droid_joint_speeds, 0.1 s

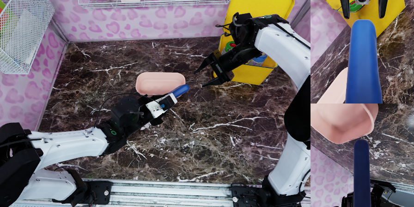R joints 11 114 100 -71 -46 54, 366 -112 176, -9 71 -69, -70 -54 -46, 47. L joints -45 87 29 42 0 31, 297 7 149, 68 -67 -29, -71 -51 -48, 25. Camera -4 -8 699, 46 9 -88, 4 -100 -8

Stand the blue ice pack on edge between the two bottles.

[0.01, -0.03, -0.05, 0.05, 0.00, 0.02, 0.50, 0.00, 0.00, 0.00, 0.03, -0.02, 0.01, 1.00]
